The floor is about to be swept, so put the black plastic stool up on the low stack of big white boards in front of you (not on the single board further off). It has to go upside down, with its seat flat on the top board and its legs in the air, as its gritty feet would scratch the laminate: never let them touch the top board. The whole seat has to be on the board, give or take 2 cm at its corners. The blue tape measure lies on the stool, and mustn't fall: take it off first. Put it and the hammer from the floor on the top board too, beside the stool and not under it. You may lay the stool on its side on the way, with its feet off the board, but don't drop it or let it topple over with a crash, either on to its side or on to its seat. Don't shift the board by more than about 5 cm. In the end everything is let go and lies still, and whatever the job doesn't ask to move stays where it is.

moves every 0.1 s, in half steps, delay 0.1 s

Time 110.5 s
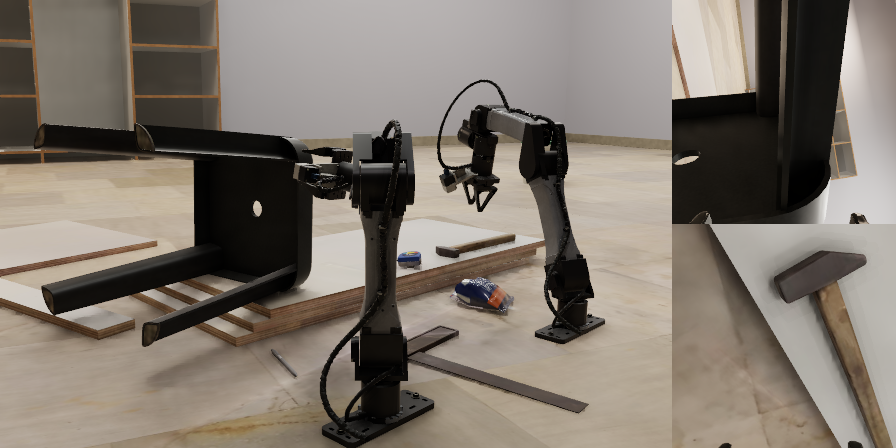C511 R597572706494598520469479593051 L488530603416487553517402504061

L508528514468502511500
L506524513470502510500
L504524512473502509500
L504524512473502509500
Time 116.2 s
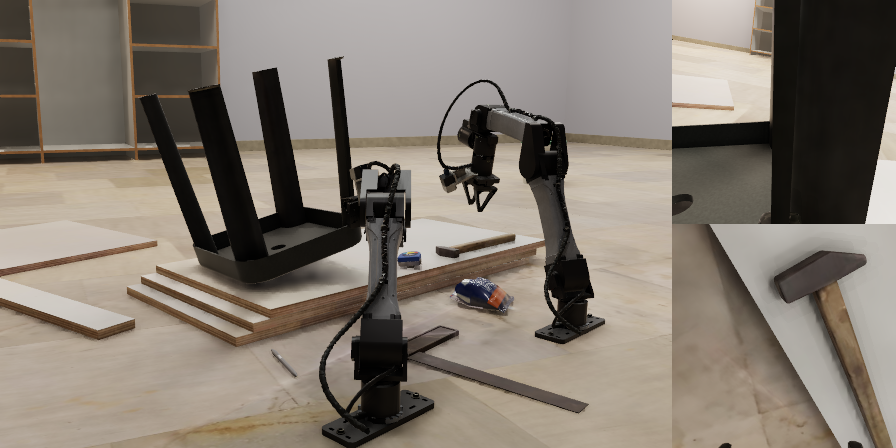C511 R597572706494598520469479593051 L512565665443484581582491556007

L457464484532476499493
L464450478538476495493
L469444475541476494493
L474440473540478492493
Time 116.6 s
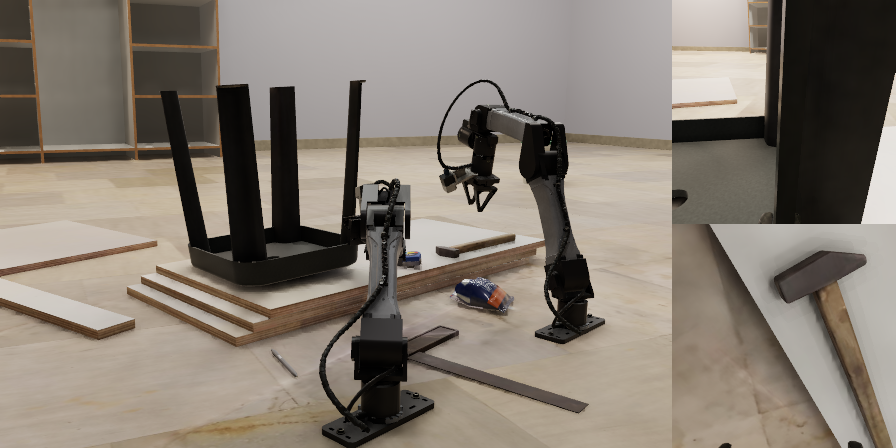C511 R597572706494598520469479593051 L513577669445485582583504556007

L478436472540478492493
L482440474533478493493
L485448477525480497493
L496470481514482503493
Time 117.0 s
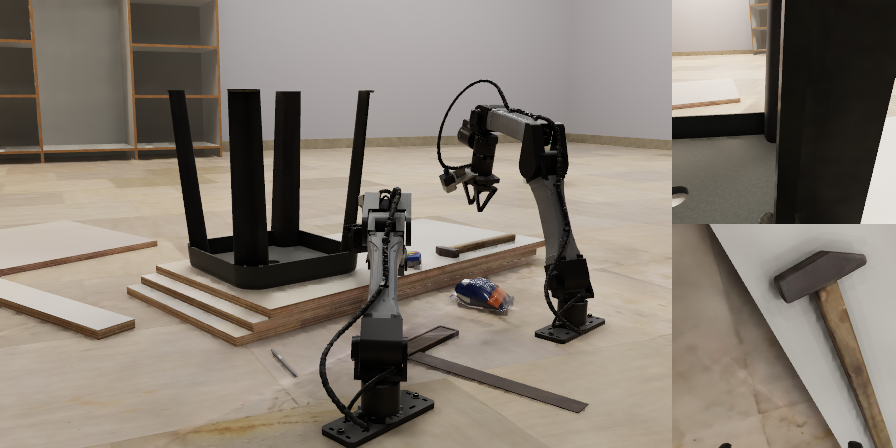C511 R597572706494598520469479593051 L514582670444484581581508558007

L504494489504484506493
L519512494495488509493
L527532502486492508493
L526532499487494506493
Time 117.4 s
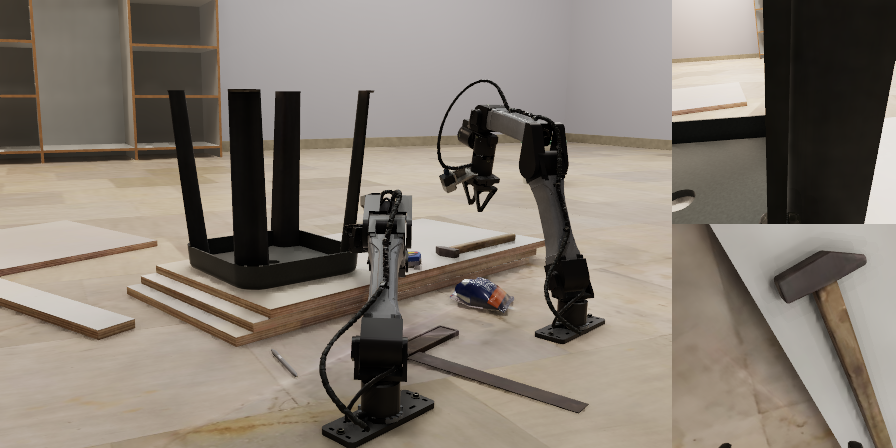C511 R597572706494598520469479593051 L514582670443483580580511559007

L524530498487494506493
L523530496487494506493
L523530496487494506493
L523530496487494506493
L523530496487494506493
L523530496487494506493
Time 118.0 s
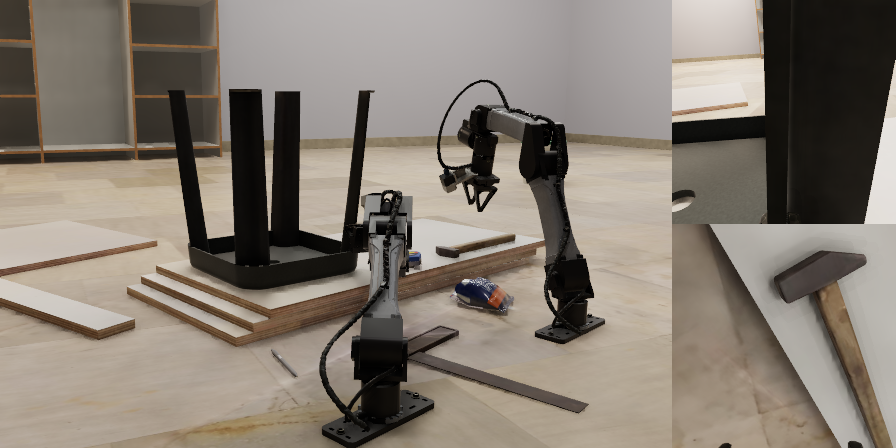C511 R597572706494598520469479593051 L514582671442483580579511560007

L521530495487496506493
L517530496487496506493
L511530498487498506493
L506528500489500506493
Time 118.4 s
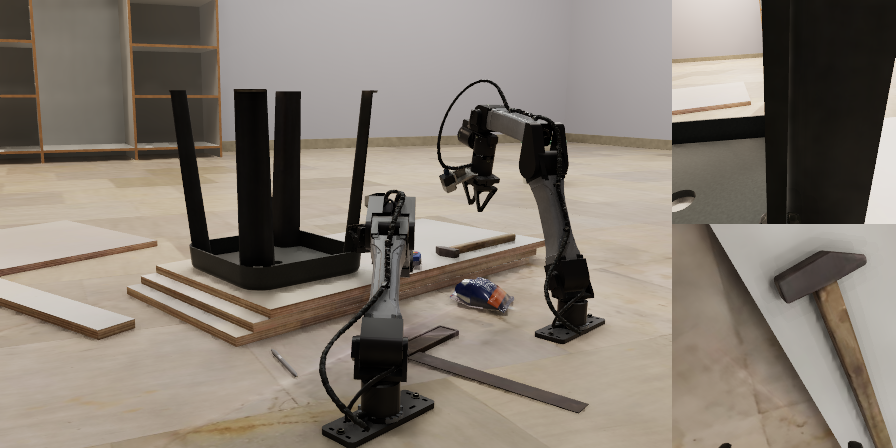C511 R597572706494598520469479593051 L516582670441483579578512561007

L506530500489500506493
L506528500489500506493
L506528500489500506540
L506528500489500506540
L504524501492500503530
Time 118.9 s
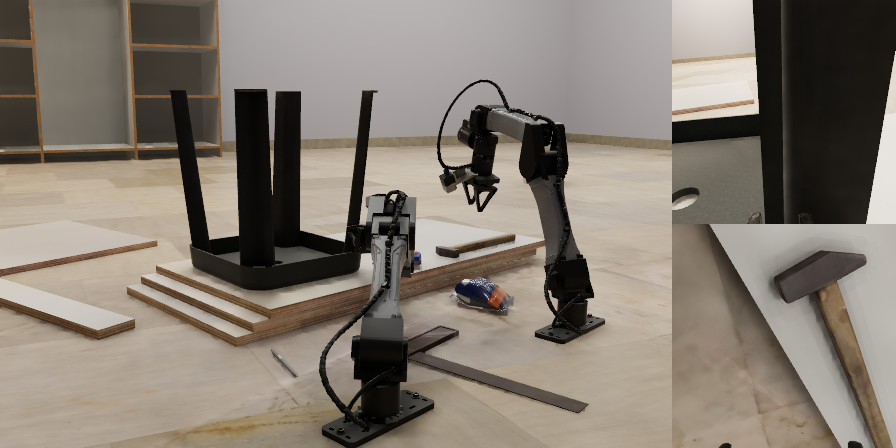C511 R597572706494598520469479593051 L517584670440484578577515562031

L492506499
L482490497
L482486497506500496500
L482486497508500497500
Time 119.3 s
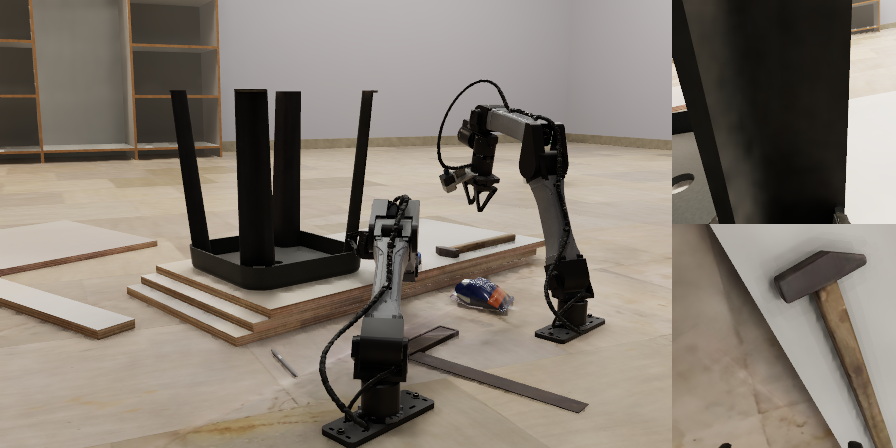C511 R597572706494598520469479593051 L519588670441487579577520561047

L496484477508500495500
L510482457508500495500
L531464420510500495500
L548414392519502494500
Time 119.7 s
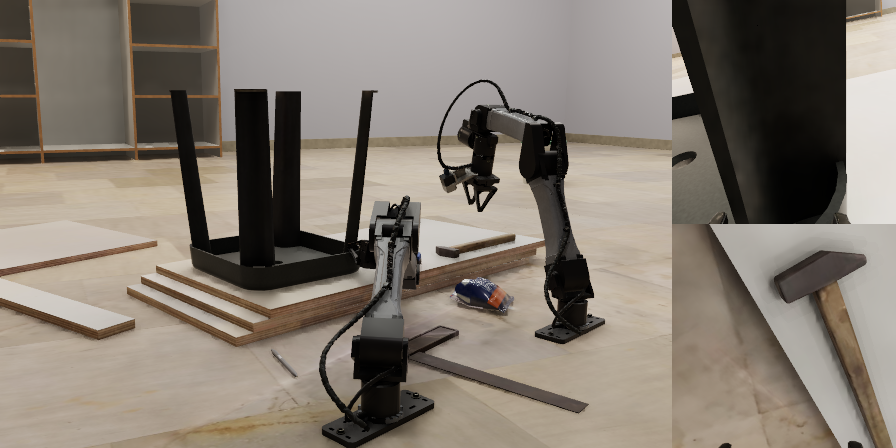C511 R597572706494598520469479593051 L520597666440493580576526559047

L540342372531500491500
L526318364534500489500
L503318375535496488500
L490338387532496489500
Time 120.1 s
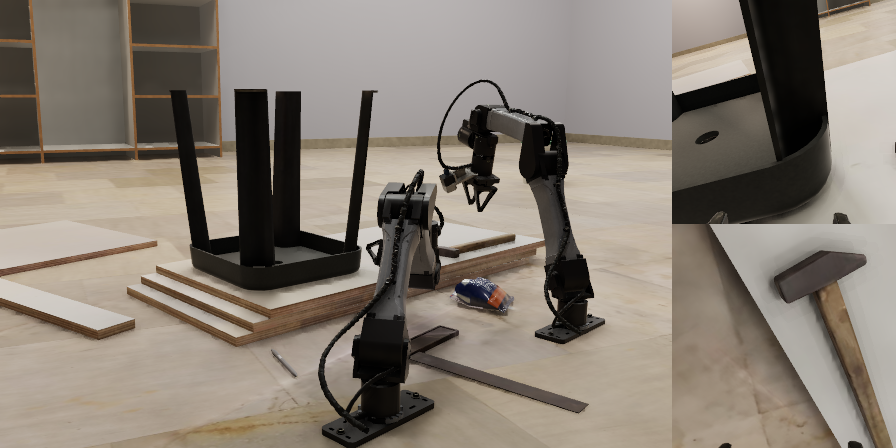C511 R597572706494598520469479593051 L531589647443493582578528556047

L487374411528496489500
L487408427521498491500
L489432455518498492500
L487444472518500492500
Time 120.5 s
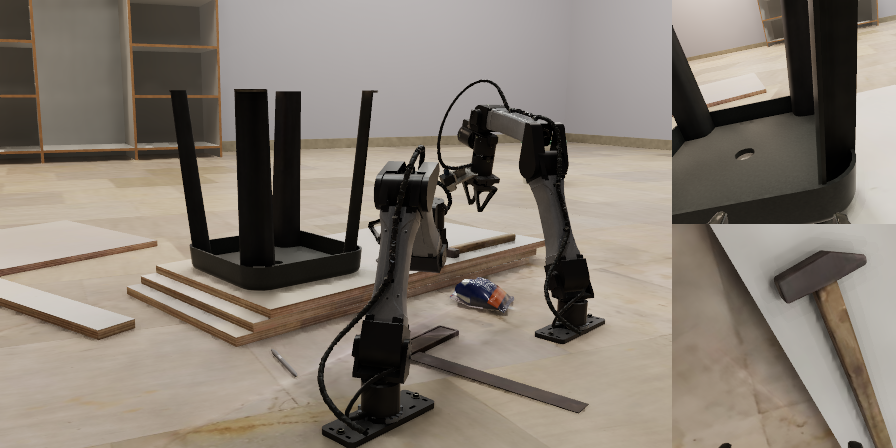C511 R597572706494598520469479593051 L531575635441489580577524559047

L485450484518500492500
L484452485518500492500
L484450485518500492500
L484450485518500492500
L484450485518500492500
L484450485518500492500
L486450486518500492500
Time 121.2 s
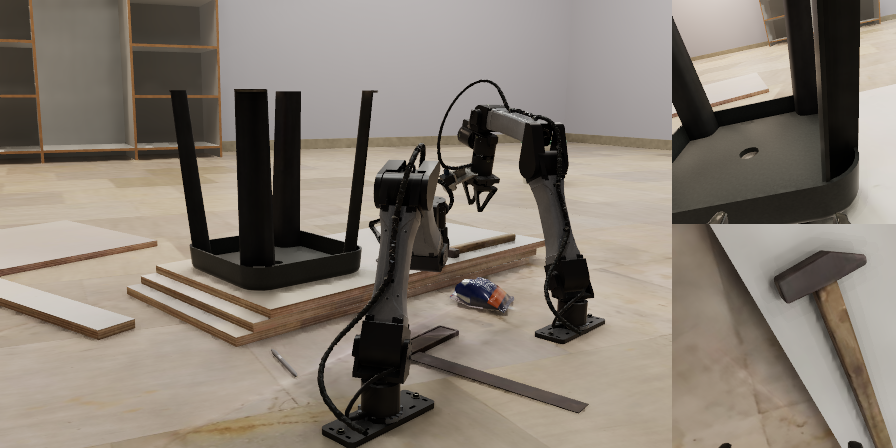C511 R597572706494598520469479593051 L531574634441489580576525560047

L486450486519502490500
L486450486519502490500
L486450486519502490500
L486450486519502490500
L486450486519502490500
L486450486519502490500
L487452489518502492500
L492464493515502493500
L496482499508502497500
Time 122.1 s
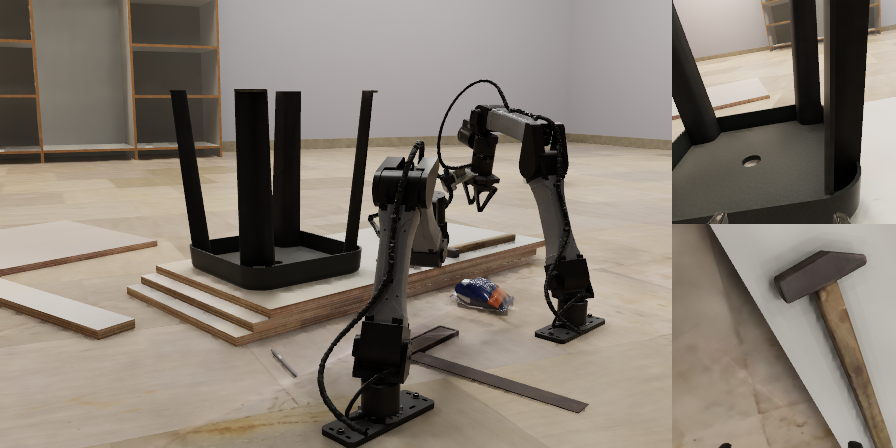C511 R597572706494598520469479593051 L531570633440487579577521561047

L497498501
L497502503
L497502503
L497502503
L497502503
L497502503
L497502503
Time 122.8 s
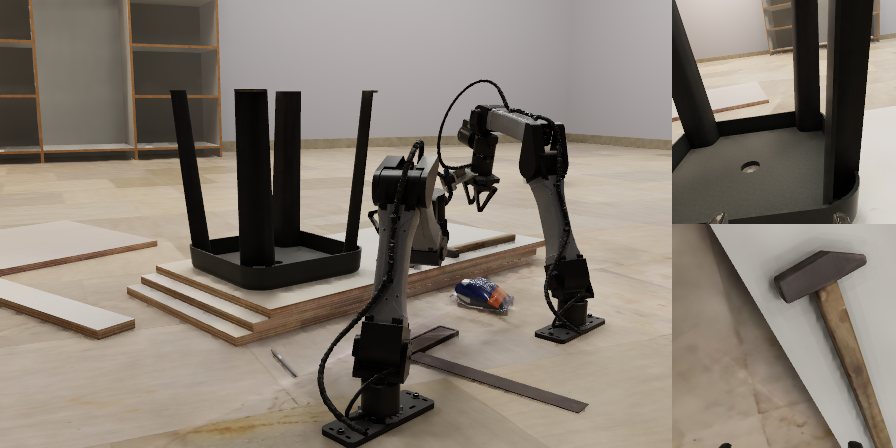C511 R597572706494598520469479593051 L531568632441486579577518561047

L496502500
L496502500
hold
hold
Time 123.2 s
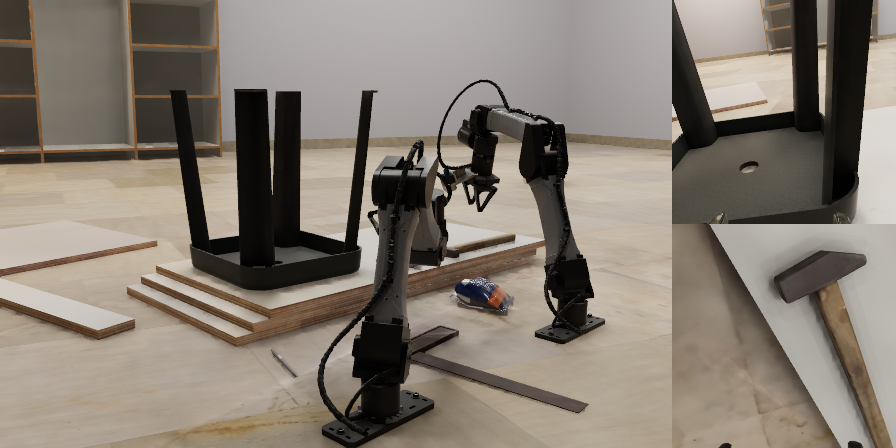C511 R597572706494598520469479593051 L530568632441486579577518561047

hold
hold
hold
hold
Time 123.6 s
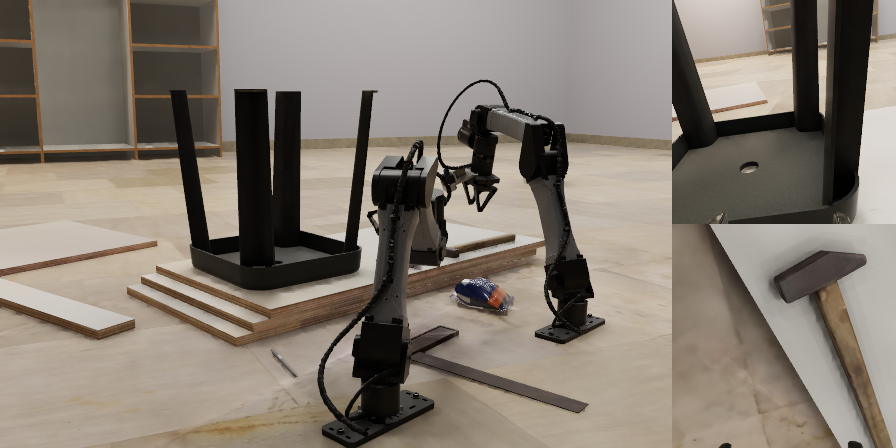C511 R597572706494598520469479593051 L530568632441486579577517561047

hold
hold
hold
hold
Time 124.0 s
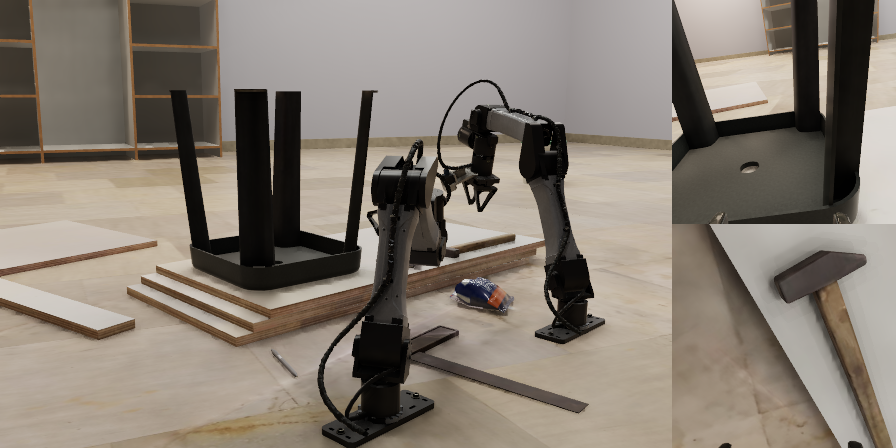C511 R597572706494598520469479593051 L530568633441486579577517561047

hold
hold
hold
hold
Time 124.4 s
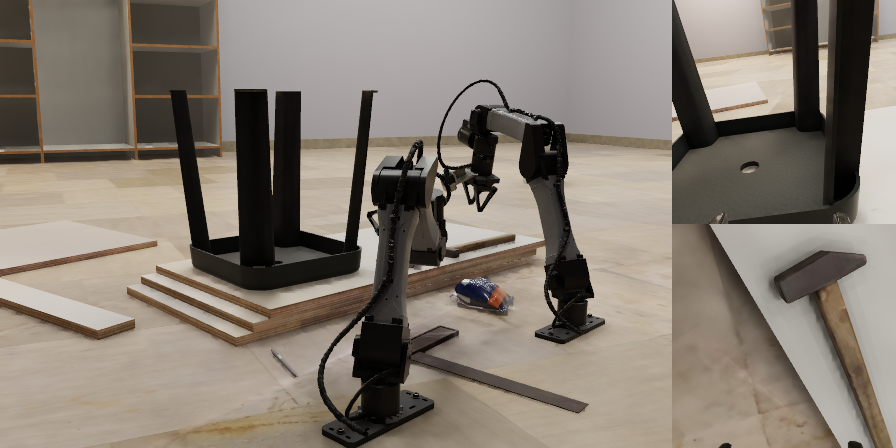C511 R597572706494598520469479593051 L530568632441486579577518561047

done
